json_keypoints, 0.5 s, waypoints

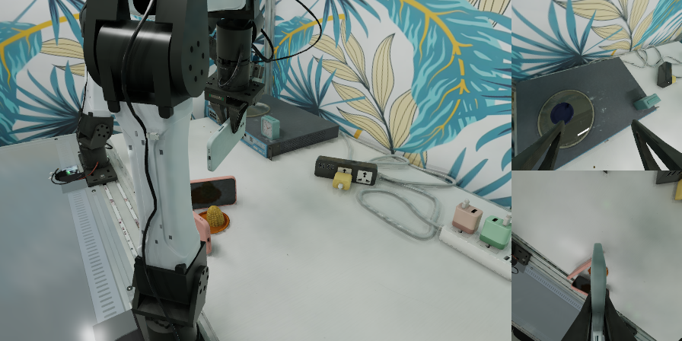R 227 -67 204, 7 23 -97, 57 -81 -15, 12. L 494 351 207, 69 -39 -61, -42 -90 11, 89. Camera -59 -598 432, 48 74 -48, 84 -54 0
{"right": {"points": [218.9, -95.2, 320.5, 218.3, -54.5, 206.5, 236.3, -80.1, 201.7]}, "left": {"points": [412.0, 398.3, 280.2, 471.5, 302.0, 212.8, 517.1, 400.1, 200.8]}}

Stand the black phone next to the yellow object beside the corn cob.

{"right": {"points": [214.2, -111.6, 297.9, 208.8, -97.0, 178.5, 221.6, -112.4, 177.7]}, "left": {"points": [452.8, 426.2, 248.4, 507.9, 338.3, 167.4, 551.6, 437.1, 162.2]}}
